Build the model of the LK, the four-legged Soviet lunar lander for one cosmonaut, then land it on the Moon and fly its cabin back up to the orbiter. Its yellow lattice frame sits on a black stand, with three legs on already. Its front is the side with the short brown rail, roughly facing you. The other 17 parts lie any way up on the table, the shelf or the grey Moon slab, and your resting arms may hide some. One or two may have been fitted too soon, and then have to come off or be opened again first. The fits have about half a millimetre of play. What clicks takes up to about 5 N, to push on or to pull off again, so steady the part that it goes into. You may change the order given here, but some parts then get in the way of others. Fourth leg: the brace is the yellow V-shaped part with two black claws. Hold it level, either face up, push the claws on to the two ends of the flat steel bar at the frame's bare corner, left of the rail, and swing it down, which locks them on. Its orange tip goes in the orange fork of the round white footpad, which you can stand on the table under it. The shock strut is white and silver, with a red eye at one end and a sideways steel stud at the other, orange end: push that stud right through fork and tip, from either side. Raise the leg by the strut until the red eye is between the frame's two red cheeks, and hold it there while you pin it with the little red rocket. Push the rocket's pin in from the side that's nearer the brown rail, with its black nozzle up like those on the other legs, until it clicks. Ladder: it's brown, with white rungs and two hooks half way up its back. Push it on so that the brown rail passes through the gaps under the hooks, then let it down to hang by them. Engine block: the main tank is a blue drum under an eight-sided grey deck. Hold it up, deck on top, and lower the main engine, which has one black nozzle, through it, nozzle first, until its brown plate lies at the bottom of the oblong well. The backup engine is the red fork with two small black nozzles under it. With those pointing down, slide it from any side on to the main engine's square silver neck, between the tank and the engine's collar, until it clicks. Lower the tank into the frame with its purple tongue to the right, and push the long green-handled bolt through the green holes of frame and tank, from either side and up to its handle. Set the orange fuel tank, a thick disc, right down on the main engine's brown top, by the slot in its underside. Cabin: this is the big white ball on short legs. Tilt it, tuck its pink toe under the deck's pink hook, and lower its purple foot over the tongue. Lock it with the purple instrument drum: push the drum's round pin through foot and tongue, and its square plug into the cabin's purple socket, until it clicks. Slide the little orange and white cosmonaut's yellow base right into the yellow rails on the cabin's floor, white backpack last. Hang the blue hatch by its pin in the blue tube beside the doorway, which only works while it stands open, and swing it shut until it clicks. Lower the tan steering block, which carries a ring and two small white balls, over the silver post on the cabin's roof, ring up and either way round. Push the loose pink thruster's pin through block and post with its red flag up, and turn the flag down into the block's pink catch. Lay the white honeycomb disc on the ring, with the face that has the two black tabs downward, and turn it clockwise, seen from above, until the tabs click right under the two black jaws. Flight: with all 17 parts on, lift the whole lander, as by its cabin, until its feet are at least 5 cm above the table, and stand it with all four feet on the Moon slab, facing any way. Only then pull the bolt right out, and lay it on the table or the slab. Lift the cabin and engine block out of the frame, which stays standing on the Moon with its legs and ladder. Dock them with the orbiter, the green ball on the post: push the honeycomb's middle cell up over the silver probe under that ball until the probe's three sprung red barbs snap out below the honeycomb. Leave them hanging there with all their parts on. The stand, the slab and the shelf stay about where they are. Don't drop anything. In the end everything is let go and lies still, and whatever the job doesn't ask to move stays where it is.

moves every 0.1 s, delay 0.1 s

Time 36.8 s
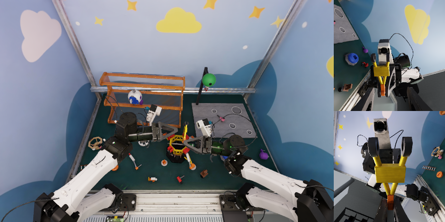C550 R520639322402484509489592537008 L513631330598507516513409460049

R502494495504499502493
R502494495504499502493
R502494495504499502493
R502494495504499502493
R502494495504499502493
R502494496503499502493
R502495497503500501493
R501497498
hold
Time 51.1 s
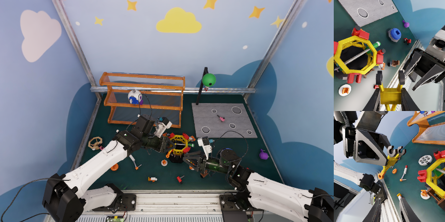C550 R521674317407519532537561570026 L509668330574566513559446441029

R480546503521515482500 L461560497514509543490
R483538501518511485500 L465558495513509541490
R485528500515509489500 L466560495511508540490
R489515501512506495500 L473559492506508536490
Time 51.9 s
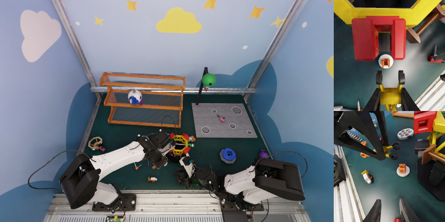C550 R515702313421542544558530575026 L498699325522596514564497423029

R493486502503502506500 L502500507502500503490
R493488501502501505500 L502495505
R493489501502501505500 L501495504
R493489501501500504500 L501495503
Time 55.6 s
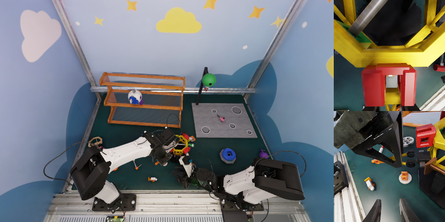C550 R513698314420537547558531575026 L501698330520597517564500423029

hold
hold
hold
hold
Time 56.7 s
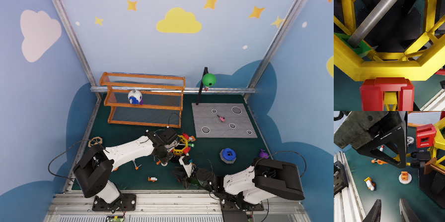C550 R513698314420537547558531575026 L503699331520597516564500424029

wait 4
L502500502
L504499504
L504500504
L505499505
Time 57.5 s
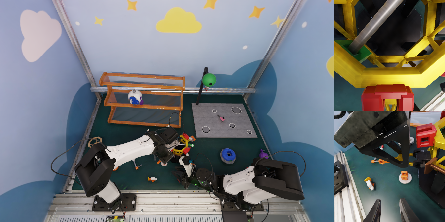C550 R513699314420538547558531575026 L504699332519597516564500424029

L506498505501500499490
L505498505
L504499503
L502499502
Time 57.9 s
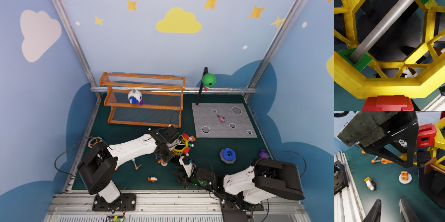C550 R513699314420538547558531575026 L505699333519597516564500424029

L502499502
L502499502
L502499502
L502499502
L502499502
L502499502
L502499502
L502499502
L502499502
L502499502
L502499502
L502499502
L502499502
L505499504506500493490
L508499506510500488490
L507499506513500484490
L507499506514501483490
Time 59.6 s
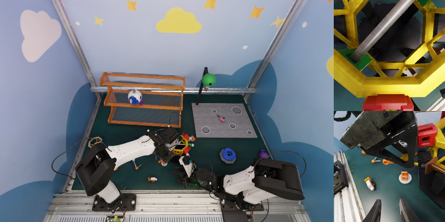C550 R513699314420538547558531575026 L505699333525594521565500424029

L507498506514500483490
L508498505513501483490
L508497505513501483490
L508497505514501483490
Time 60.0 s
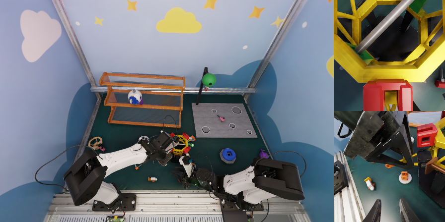C550 R513699314420538547558531575026 L506700333537587532564500424029

L508496505514501483490
L508495505514501483490
L508494506514501482490
L508493505514501482490
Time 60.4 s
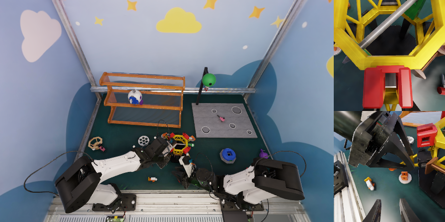C550 R513699314420538547558531575026 L506701334548577541564500424029

L507495504512501485490
L505497502509501489490
L503498501507501491490
L501500499505501493490
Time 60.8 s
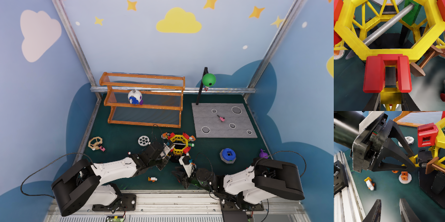C550 R513699314420538547558531575026 L507702334556568547564501424029

L500502498504501494490
L500502498503501496490
L500501498502501497490
L500501497
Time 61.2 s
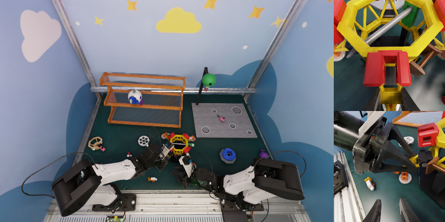C550 R513699314420538547558531575026 L507702334558565549564501424029

L499501497
L499501498
L499501498
L499501497
L500501497
L500501497
L499501498
L499501498
L499501498
L500501497
L500501497
L500501497
L502498500504500494490
L504494502506500491490
L504494503508500490490
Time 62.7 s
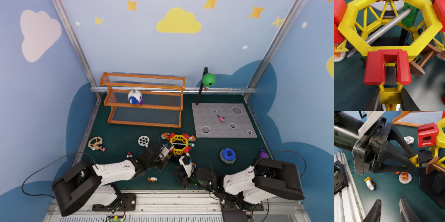C550 R513699314420538547558531575026 L507702334560562551565500424029

L505493504508500489490
L505493503508500489490
L505492503508500489490
L505491503508500489490
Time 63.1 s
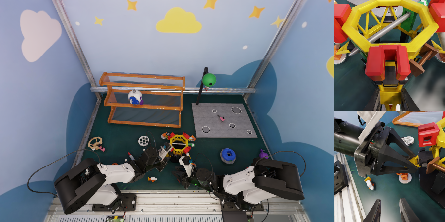C550 R513699314420538547558531575026 L507702335564554554565500424029

L504491503508500489490
L504490503509500489490
L504489503509500489490
L503492502507500491490
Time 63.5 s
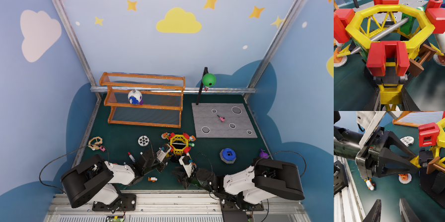C550 R513699314420538547558531575026 L508703335568546557565500424029

L502494501505500493490
L500497500504500495490
L499500499503500496490
L499500499502500497490
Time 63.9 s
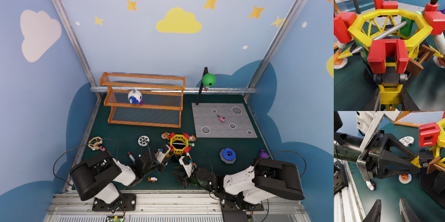C550 R513699314420538547558531575026 L508703335570541559565500424029

hold
hold
hold
hold
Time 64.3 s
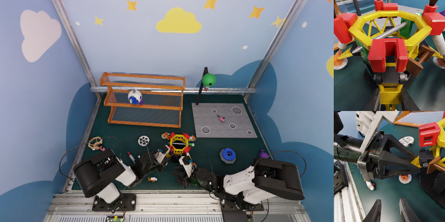C550 R513699314420538547558531575026 L508703335570540559565500424029

hold
hold
hold
hold
